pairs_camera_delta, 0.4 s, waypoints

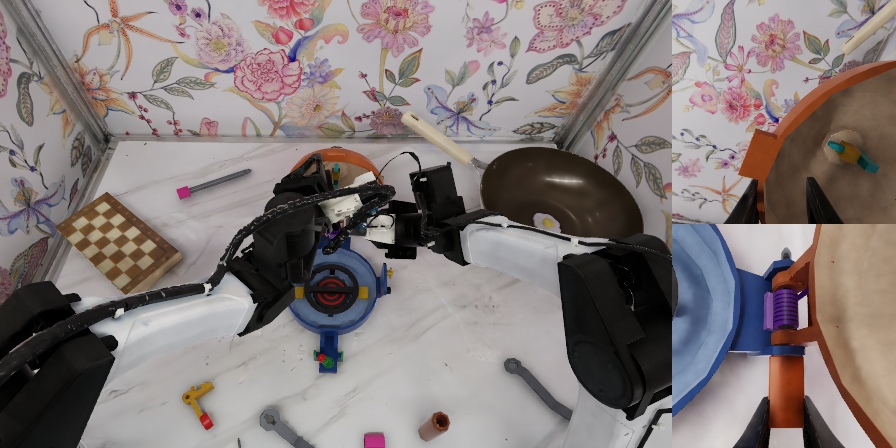R 71 14 773, -57 4 82, 4 -100 7, 24. L -26 -87 629, 19 -78 59, 37 62 70, 33. Camera 696, 1 -58 -81

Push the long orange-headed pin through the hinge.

R: grip=-24 | L: position x=-5 y=+10 z=-19 rotation rx=+0.8 ry=+0.6 rz=-0.3 grip=+1
